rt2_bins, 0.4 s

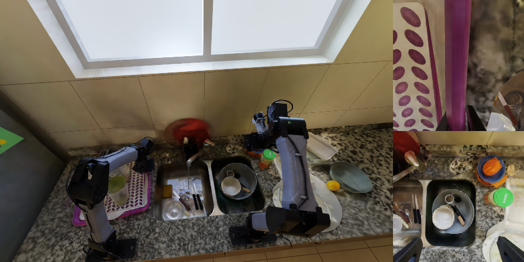R 278 -353 305, 46 1 -89, 2 -100 0, 92. L 365 196 24, 15 3 -99, 10 -99 -2, 18. Camera -122 -64 839, 69 -5 -72, -9 -100 -2

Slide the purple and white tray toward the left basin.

0 128 128 128 128 128 128 0 121 115 128 128 129 123 255
